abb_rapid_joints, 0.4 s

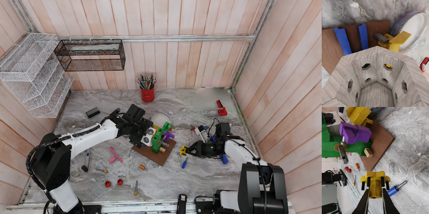R joints -5 74 38 -37 -52 -2, 235 -195 87, 21 77 -60, 14 -63 -76, 18. L joints -40 101 75 -31 9 -98, 323 3 101, 28 -45 -85, 75 -46 48, 87. Camera -115 -55 858, 63 -1 -77, -3 -100 -1
T_ROB_R: MoveAbsJ [-5.3,74.1,38.3,-36.8,-51.6,-1.9], vmax, fine, tool0;
T_ROB_R: g_MoveTo 18.5;
T_ROB_L: MoveAbsJ [-39.8,100.6,75.4,-31.3,9.1,-97.7], vmax, fine, tool0;
T_ROB_L: g_MoveTo 87.3;

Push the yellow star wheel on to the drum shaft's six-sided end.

T_ROB_R: MoveAbsJ [-1.7,64.5,22.4,-3.5,-62.4,-16.8], vmax, fine, tool0;
T_ROB_R: g_MoveTo 3.8;
T_ROB_L: g_MoveTo 71.7;
